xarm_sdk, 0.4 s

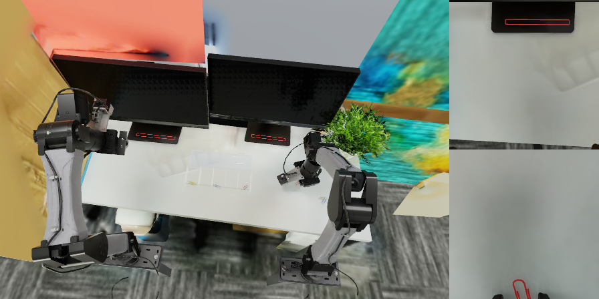R 331 -300 14, -1 0 -100, 94 34 -1, 25. L 274 359 305, 48 2 -88, 0 -100 -2, 91. Camera -107 -3 966, 51 2 -86, 8 -100 2
right.set_servo_cartesian([330.6, -300.1, 13.6, -179.3, -0.1, 109.7])
right.set_gripper_position(234)
left.set_servo_cartesian([274.1, 358.9, 305.4, -178.7, -28.9, -0.6])
left.set_gripper_position(842)

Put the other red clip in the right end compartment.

right.set_servo_cartesian([331.1, -299.1, 7.5, -178.9, -0.4, 109.7])
right.set_gripper_position(22)
left.set_servo_cartesian([274.2, 358.7, 305.4, -178.8, -28.9, -0.5])
left.set_gripper_position(846)
